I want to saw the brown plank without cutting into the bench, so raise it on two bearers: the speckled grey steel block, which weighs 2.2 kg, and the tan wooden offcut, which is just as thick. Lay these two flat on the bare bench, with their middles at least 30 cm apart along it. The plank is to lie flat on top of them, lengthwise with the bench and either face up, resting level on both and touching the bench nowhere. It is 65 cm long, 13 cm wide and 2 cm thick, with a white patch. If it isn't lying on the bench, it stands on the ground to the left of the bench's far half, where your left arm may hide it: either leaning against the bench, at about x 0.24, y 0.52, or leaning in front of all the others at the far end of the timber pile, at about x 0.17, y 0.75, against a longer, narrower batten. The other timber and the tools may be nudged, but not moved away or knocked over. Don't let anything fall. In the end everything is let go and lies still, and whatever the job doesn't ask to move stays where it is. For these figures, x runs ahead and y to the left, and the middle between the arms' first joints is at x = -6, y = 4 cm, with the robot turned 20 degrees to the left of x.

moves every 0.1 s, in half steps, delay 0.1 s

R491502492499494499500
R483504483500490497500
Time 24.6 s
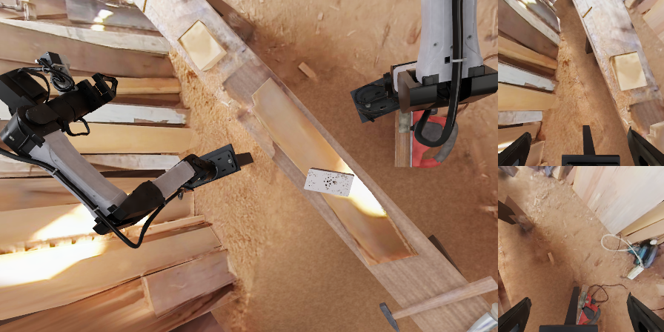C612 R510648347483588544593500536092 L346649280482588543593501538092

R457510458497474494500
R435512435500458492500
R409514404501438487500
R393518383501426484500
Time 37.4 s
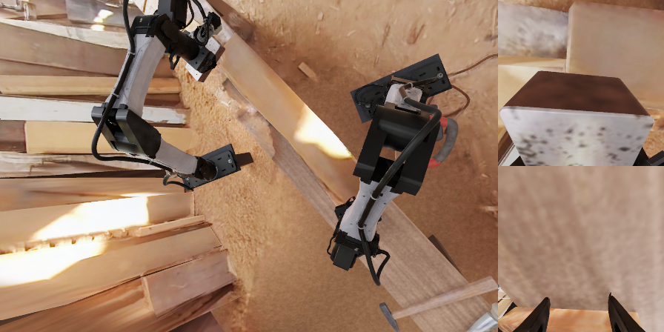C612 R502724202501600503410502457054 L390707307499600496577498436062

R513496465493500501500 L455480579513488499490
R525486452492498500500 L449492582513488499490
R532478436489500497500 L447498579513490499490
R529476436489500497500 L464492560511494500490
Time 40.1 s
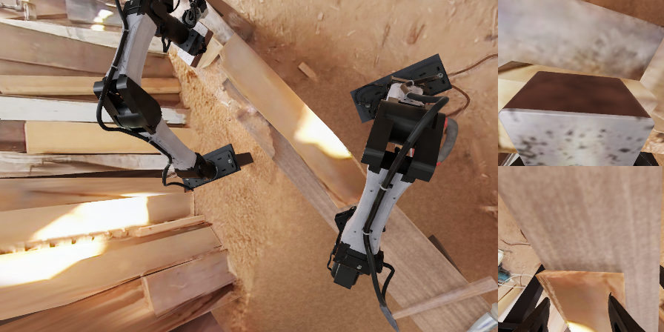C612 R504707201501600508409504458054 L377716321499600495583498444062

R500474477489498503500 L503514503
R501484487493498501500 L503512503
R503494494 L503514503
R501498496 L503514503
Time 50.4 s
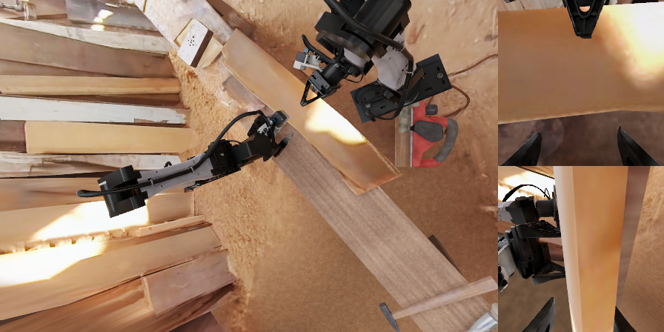C612 R463721273430528434522596517042 L446723256541580543571501430072

R490474487494496506494 L484518496500500508500
R487470485496494507495 L484516496500500508500
R489472483493494507500 L486516497500500508500
R491474483492494506500 L489512500500500508500
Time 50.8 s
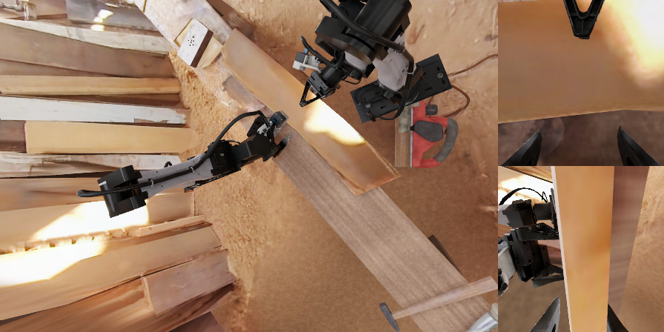C612 R462721272429530436524595518035 L445723256541581543571501430072

R491476483492492506500 L489512500500500508500
R493480484493492504465 L490510501501500507500
R494482486493492504465 L490510501501498507500
R497488489493494501476 L492508503501498507500
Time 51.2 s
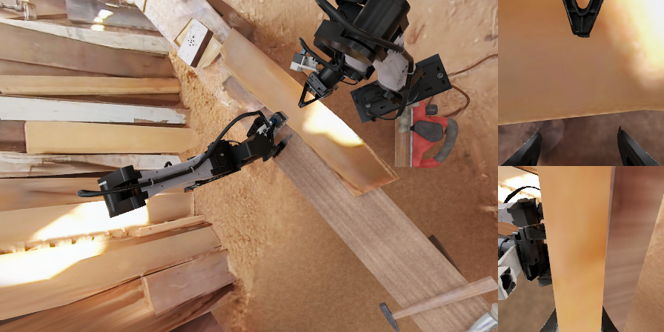C612 R461719271429527435520596518023 L445724255541581542571501430072

R499494490493498499478 L492508503501498507500
R499494490494498497478 L492508503501498507500
R500496492493496496478 L492508503501498507500
R500494492493496496490 L493508504501498507500
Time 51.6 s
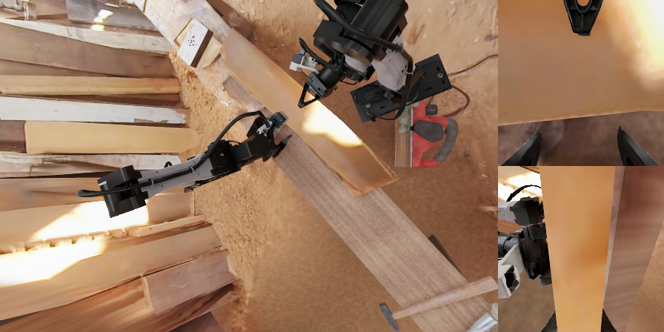C612 R461718271429526435519596519022 L445724255541581542571501429072

R497494492494496497490 L493508504501498507500
R497494492493496499490 L494506503501498507500
R500494492494498497490 L493506504501498507500
R500496492493498496490 L493506504501498507500
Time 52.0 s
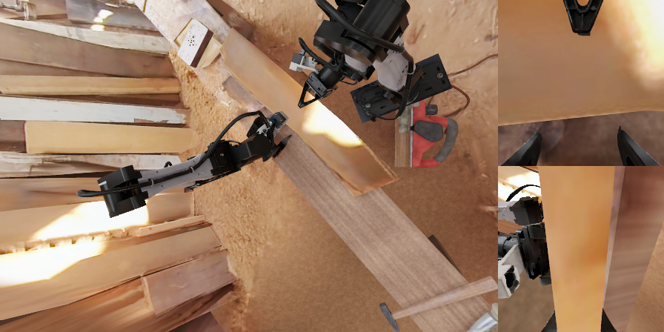C612 R461718271429527434519596519022 L445724255541581542571501429072

R500496492493496496490 L494506503501498507500
R500496492493496496490 L493506504501498507500
R497494492494496497490 L493506504501498507500
R497494492493498499490 L493506504501498507500
R497494492493498499490 L493506504501498507500
R500496492493498496490 L494506503501498507500
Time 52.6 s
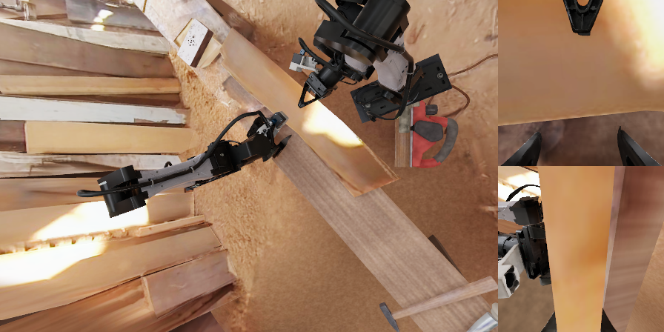C612 R461718271429526434519596519022 L445724255541581542571501429072

R500496492493496496490 L494506503503498506500
R500494492493496496490 L494506503503498506500
R499490490497498494490 L489502503501498507500
R500488489500498494490 L483496500500498508500
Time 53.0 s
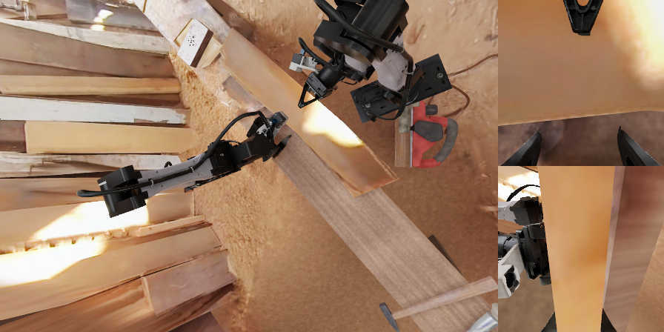C612 R461718271429527434519596519022 L445724255541581542571501429072

R503478486510498487490 L472476492499496510500
R507472482515500482490 L465458482496496510500
R507464479525502480490 L465438479494496506500
R501464484530504479490 L470426479493494501500
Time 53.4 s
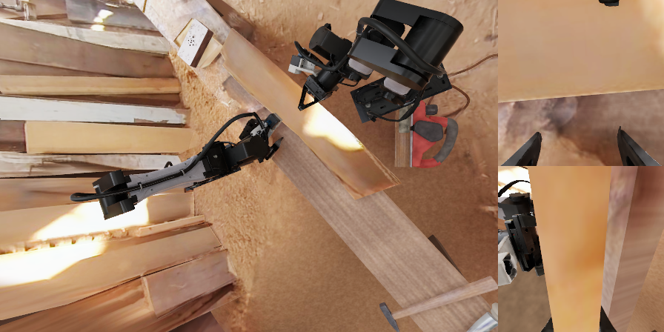C612 R462716269433538436527593526022 L438721253533586540572505430072

R493472496523504486490 L486444483494496497500
R484470501525506486490 L480448486493496499500
R482468502530508479490 L465448485490496504500
R479460502535508476490 L452442497487494504500
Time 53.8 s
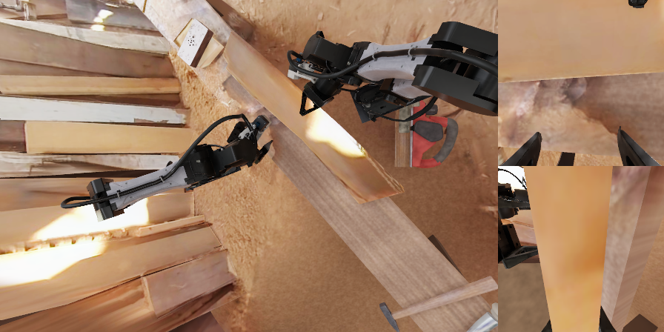C612 R464712265440554441539584538022 L432712251529588538573506432072

R477460503535510476490 L449440514486494500500
R476470510527512484490 L465462513487498501500
R473466513525514486490 L463468514487504504500
R475460514528516483490 L453470519484506507500
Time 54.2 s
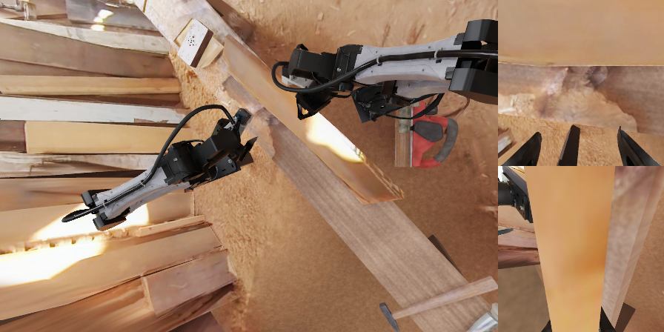C612 R464708263451571450549570551021 L423704253524590535577504437072

R473462516525516486490 L459472519489506506500
R475446526525518486490 L461468520490510504500
R479430535527520484490 L453466521486510506500
R476428535524520490490 L461470520487510504500
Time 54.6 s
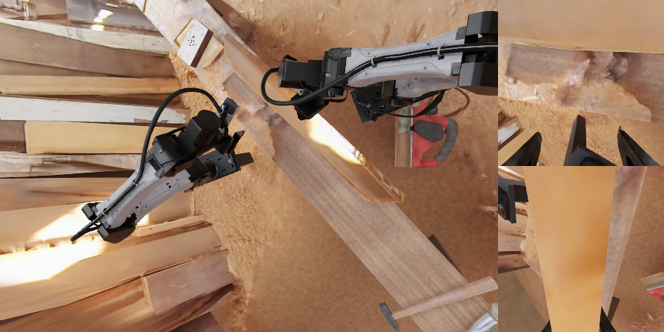C612 R465706264463585462560553560021 L413699258518593531580504440072

R469416543520520497490 L463472520489514503500
R468402550518518501490 L459474519486512506500
R465394550516514507490 L461474520487510504500
R451402564514514514490 L461472523487512504500
